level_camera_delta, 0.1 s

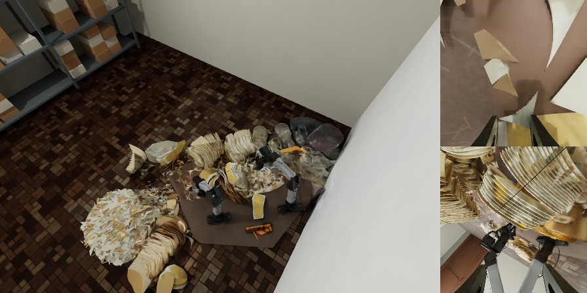R 266 1683 921, -69 72 -3, 55 51 -66, 61. L -156 1927 764, -1 100 1, 18 0 98, 36. Camera 1973, 0 83 55, 100 0 0

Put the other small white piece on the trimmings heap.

R500500500500500500501 L500495503502500501495
